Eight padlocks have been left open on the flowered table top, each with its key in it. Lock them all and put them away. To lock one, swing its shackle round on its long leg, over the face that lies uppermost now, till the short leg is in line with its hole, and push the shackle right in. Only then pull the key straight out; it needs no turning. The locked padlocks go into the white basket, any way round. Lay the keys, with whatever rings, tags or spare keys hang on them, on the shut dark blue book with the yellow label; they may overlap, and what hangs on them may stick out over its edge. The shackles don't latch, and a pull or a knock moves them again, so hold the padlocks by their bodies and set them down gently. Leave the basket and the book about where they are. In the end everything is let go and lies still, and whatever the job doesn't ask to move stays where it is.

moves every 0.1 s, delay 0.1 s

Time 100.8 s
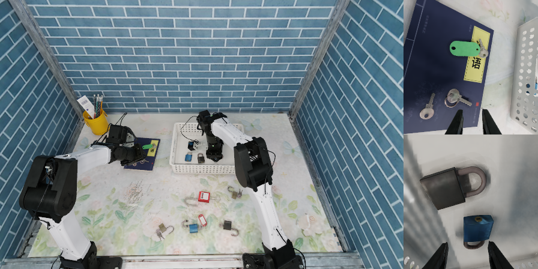C550 R518704396512599511511488599057 L438699387535581548588455512021

R491423487500492500500 L529442452510520485500
R484446464496489498500 L537455442509523483500
R475465447493487496500 L541467439507525483500
R464482432493484495500 L537478449505521486500
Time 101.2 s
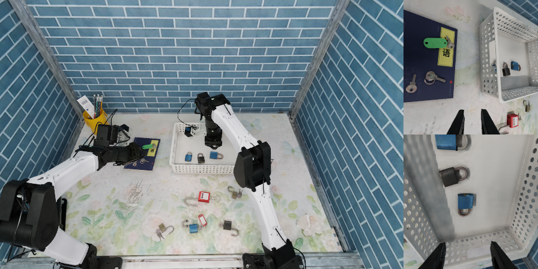C550 R514687391512599510505489599057 L445683374553569549582443493021

R456480430498482498500 L531482460505517489500
R454477431503482500500 L519486476504511493500
R451477438507483503500 L511490487504507495500
R451482442507484503500 L505493493503504497500
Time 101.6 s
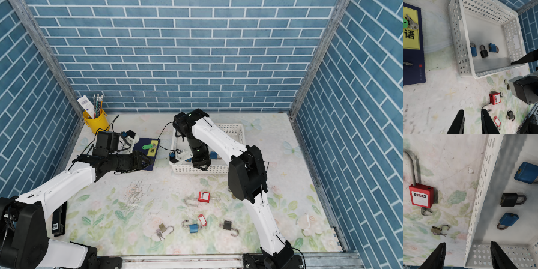C550 R500688365518598502483501599057 L453680366563564543576437483021

R451488443506484502500 L503495494503503498500
R451490442506484502500 L502495494503503498500
R453490441506485502500 L502495494503503498500
R453490440506485502500 L502495494503503498500
